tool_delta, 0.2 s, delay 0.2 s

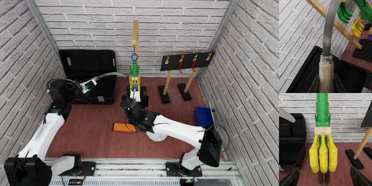R -13 590 461, 0 21 98, 100 -1 0, 89. L -257 558 523, 53 13 84, 50 75 -43, 22. Camera 904, 1 79 62, 100 -1 0

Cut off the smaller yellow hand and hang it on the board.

R504494536504501501501 L538530540500503501478
